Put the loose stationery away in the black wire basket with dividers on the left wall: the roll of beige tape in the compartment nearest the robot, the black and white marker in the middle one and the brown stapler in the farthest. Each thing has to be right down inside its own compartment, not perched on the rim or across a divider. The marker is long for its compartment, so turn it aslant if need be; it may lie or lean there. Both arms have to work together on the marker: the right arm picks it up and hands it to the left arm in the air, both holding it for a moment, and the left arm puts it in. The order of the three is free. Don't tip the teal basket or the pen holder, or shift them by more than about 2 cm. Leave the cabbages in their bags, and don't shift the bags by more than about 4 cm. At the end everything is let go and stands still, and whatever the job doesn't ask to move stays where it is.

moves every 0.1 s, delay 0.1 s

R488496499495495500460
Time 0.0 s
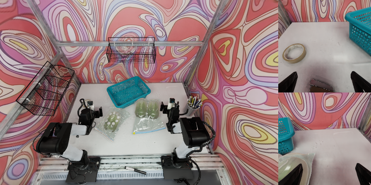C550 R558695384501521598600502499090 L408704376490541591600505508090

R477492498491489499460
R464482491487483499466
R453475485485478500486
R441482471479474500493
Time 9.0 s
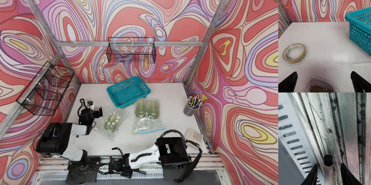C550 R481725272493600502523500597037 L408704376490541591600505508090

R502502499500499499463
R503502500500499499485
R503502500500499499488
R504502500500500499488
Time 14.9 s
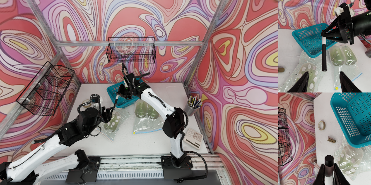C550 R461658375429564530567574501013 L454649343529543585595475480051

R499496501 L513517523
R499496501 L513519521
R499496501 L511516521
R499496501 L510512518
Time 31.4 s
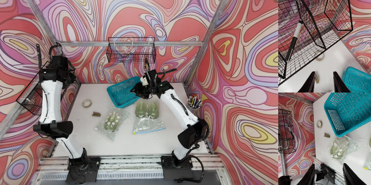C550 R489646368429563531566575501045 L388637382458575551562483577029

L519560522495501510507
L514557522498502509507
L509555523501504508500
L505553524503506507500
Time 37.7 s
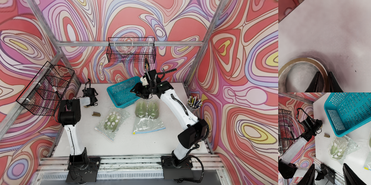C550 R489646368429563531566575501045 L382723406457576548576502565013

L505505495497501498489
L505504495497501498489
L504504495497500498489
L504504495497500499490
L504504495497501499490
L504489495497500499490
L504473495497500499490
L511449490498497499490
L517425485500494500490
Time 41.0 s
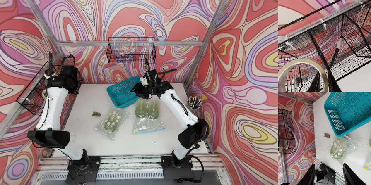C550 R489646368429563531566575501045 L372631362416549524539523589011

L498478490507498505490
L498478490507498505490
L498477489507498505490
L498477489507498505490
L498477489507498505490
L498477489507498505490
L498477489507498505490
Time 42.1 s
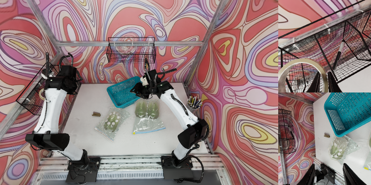C550 R489646368429563531566575501045 L372627359414544525537521591011

L500497501
L500497501
L500497501
L500497501
L500497501
L500497501
hold
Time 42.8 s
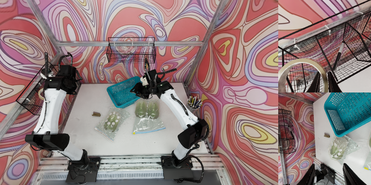C550 R489646368429563531566575501045 L372626359414544525537519591011

hold
hold
L490509500503498495490
L479519498505496490490
L474530499509495484490
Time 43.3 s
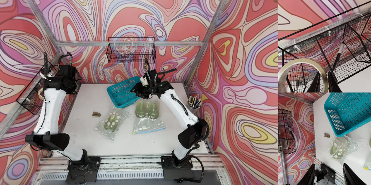C550 R489646368429563531566575501045 L370626359414544525536518592011

L475537500512495480490
L483537504516497477490
L488535507518498477490
L495526508516500482490
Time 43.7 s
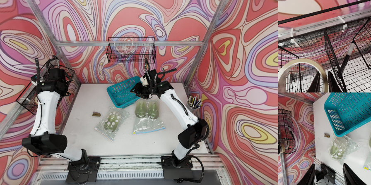C550 R489646368429563531566575501045 L360637356421558521527502596011

L496522508515500484490
L496519507515500485490
L496519506514499486490
L497517505512500488490
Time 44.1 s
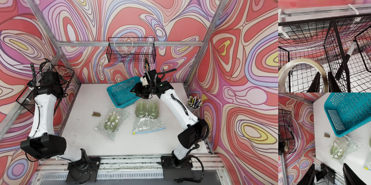C550 R489646368429563531566575501045 L357642356427564525524489596011

L499514506511500489490
L499512505510501490490
L499510505510501491490
L498511503509500491490
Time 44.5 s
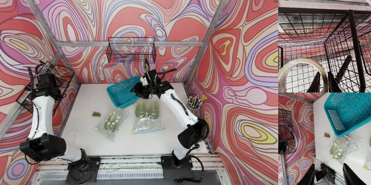C550 R489646368429563531566575501045 L355646356433568529520478596011

L499510504509500492490
L499509504508501492490
L501507504506501494490
L502504503505502496490
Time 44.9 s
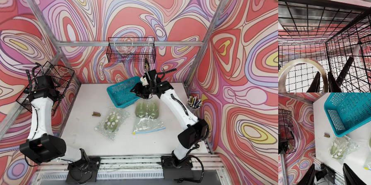C550 R489646368429563531566575501045 L354648356436570531516472595011

L503503503504502497490
L502503502503502497490
L502503503503502497490
L502503503502502497490
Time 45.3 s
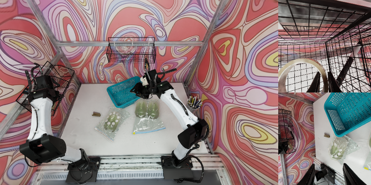C550 R489646368429563531566575501045 L354649356436570532516471594011

L502503503502502498490
L502503502502502498490
L502503502502502498490
L502503502502501498490
L502503502502501498490
L501503502502501498490
L501503501502501498490
L501503501502501498490
L501503501502501498490
L501503501502501498490
L501503501502502498490
L501503502502502498490
L501501502
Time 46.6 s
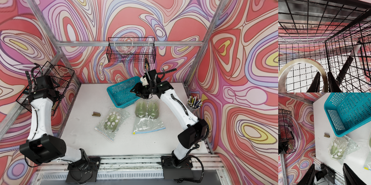C550 R489646368429563531566575501045 L355649357437570533516470594011

hold
hold
hold
L501501501501501499514
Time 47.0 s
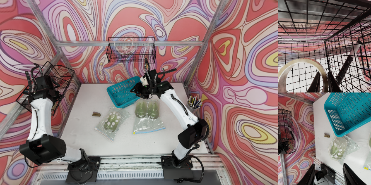C550 R489646368429563531566575501045 L355649357438571534517469594011

L501501501501501500513
L501501500500500500511
hold
hold
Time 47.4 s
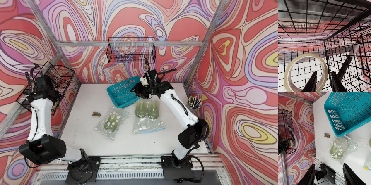C550 R489646368429563531566575501045 L355649357438570535517468593023

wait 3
L504493496
L509484493
L516472487
L522462482499500502500
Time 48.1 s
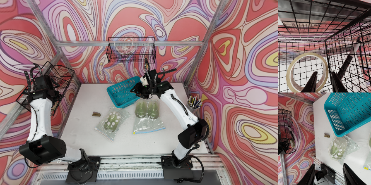C550 R489646368429563531566575501045 L356646356438570535517468593023

L535456474499501503500
L545453467498501503500
L558468480498502502500
L565487494499503501500
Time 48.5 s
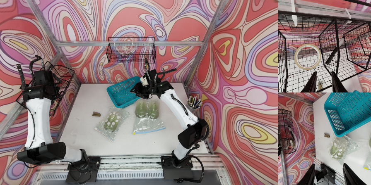C550 R489646368429563531566575501045 L371629353438566543523463590023

L559526510492502498500
L548552519488500496500
L536571522483497495539
L533580522482497494539
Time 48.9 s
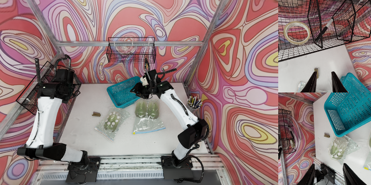C550 R489646368429563531566575501045 L389636357444571543528467590033

L531580519483497492519
L531580517484497490500
L531581517484497487500
L531584516483498485500
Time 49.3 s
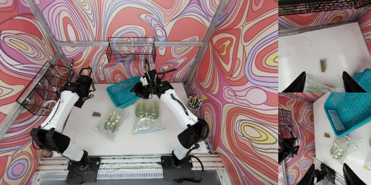C550 R489646368429563531566575501045 L398661363448581527524483596061

L528588517483498481500
L526589517483498477500
L522587516485498474500
L520585514486497473500
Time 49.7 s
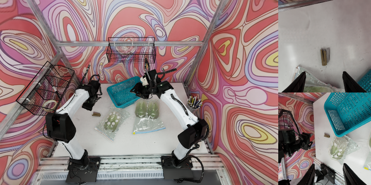C550 R489646368429563531566575501045 L405687369463592512520495598061

L516559507490499480500
L514533503494501487500
L510513499496502493500
L507507497496502496500
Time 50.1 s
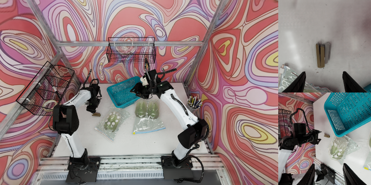C550 R489646368429563531566575501045 L408704372481598504515498599061

L505506495496502498500
L504506494495502498500
L503506494495502499500
L503506493495502499500
